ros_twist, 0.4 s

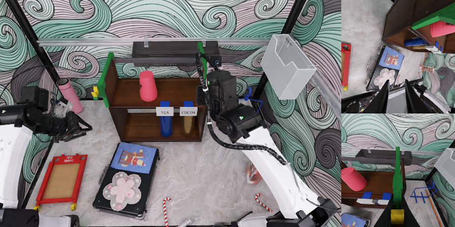R 383 -181 438, 95 1 -30, 2 -100 3, 13. L 287 249 313, 40 -48 -78, 18 -80 58, 32. Camera -127 -54 880, 65 0 -76, -1 -100 -1

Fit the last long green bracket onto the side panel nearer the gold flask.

right_twist: {linear: {x: 0.004, y: -0.002, z: -0.012}, angular: {x: -0.02, y: 0.04, z: 0.00}}
right_gripper: {position: 0.000}
left_twist: {linear: {x: 0.001, y: -0.001, z: 0.001}, angular: {x: -0.01, y: 0.00, z: 0.00}}
left_gripper: {position: 0.032}
